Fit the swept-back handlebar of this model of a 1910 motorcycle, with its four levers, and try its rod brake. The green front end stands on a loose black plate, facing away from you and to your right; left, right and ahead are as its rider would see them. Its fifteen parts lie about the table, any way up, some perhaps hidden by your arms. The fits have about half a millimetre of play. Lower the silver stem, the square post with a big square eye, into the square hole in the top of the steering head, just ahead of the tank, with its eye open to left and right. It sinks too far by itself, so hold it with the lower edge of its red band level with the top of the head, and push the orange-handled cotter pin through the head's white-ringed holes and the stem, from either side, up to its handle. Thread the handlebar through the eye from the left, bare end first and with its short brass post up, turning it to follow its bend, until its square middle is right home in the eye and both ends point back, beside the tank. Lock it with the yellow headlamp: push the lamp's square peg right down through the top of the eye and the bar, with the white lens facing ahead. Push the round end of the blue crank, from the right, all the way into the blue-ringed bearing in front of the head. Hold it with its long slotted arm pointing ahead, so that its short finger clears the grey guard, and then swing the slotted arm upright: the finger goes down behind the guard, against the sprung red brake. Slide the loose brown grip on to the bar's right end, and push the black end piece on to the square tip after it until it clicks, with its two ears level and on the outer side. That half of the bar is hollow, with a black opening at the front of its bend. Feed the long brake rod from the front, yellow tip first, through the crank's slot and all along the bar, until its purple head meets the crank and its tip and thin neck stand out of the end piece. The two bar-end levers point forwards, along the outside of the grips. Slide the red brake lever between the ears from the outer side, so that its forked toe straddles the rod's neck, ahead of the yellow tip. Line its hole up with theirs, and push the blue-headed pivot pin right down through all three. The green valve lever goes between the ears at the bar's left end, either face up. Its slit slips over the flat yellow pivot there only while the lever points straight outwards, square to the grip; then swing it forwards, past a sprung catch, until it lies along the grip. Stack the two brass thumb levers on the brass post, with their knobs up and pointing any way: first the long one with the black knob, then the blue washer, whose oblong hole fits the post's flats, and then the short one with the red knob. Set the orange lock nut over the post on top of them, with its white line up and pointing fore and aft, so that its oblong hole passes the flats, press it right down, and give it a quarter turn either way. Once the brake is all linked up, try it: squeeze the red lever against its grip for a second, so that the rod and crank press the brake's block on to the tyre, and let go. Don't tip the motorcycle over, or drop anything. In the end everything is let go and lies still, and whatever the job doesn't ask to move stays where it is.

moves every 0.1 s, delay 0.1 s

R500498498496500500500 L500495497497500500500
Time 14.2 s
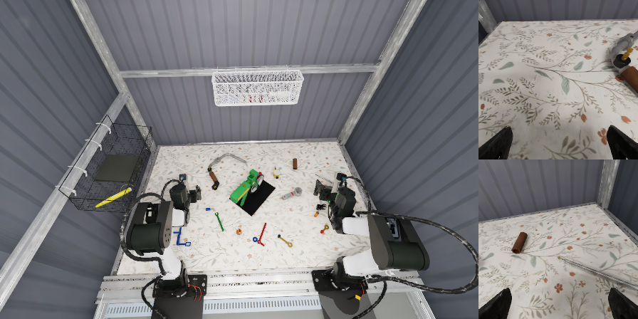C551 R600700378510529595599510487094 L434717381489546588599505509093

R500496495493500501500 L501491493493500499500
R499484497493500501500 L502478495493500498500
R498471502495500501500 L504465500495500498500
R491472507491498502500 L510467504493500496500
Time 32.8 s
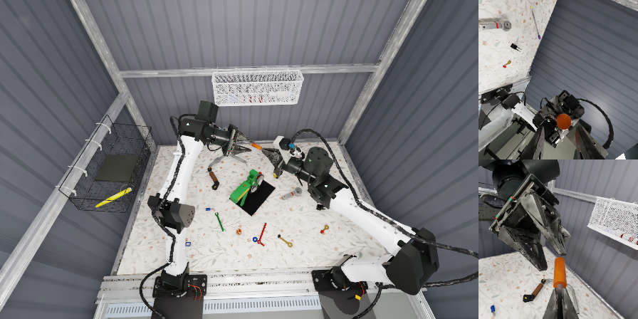C551 R519633367420499560559480578005 L512631372592539507533416544032

L509501503
L509502502
L509503500
L508498498
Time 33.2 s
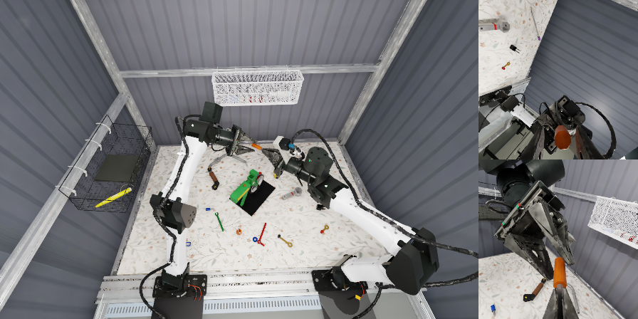C551 R519633367420500560559481578005 L515633373592540507533417545032

L507496497
L505492495503500499500
L503488494504501499500
L501486493504501499500
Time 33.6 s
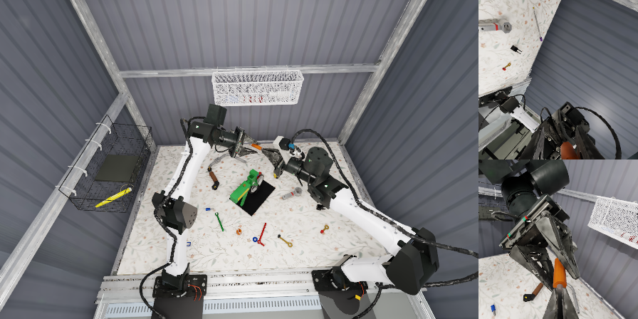C551 R519633367420500560559481578005 L517636374591540506533418547032

L500487494504500499500
L500493495
L500496495
L500496495
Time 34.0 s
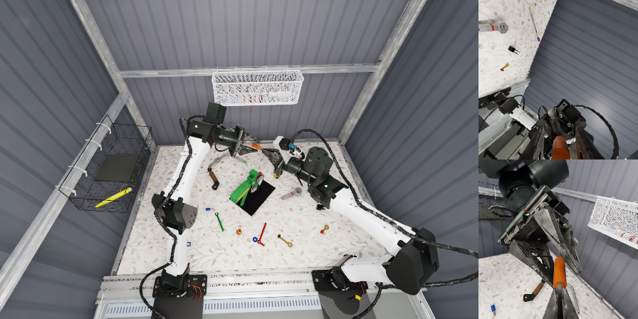C551 R519633367420500560559481578005 L517634373591540507533417545032

L500495495
L499493495
L499492496
L499493497
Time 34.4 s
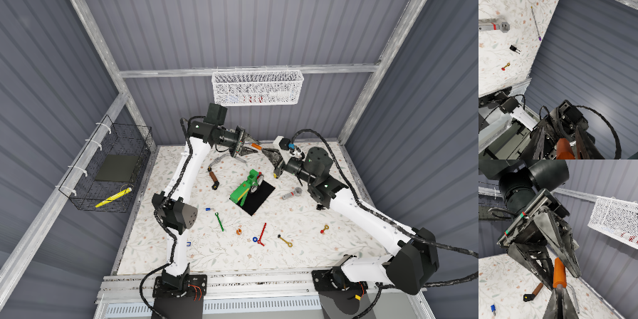C551 R519633367420500560559481578005 L517634373591540507533417545032

L499495499
hold
L500502502
L500502502
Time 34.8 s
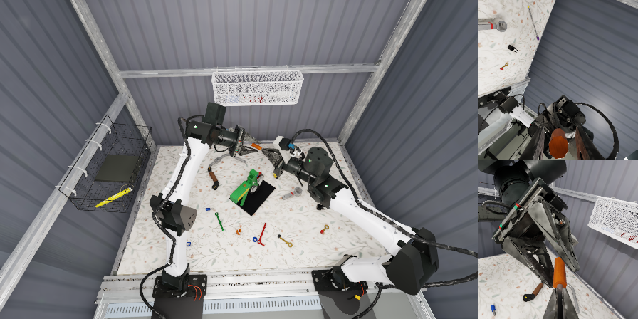C551 R519633367420500560559481578005 L517632372592539507533416543032

L500502502
L500502501
L500502501
L500502501
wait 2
L500502501
L500503502
L500503501
L500502501
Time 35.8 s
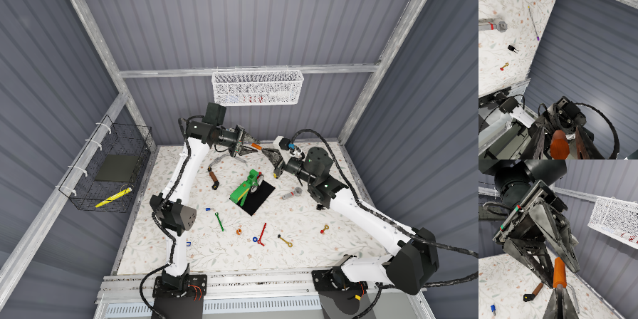C551 R519633367420500560559481578005 L517633372592540507533416544032

hold
hold
L500500500501501499468
L500500500500501499468
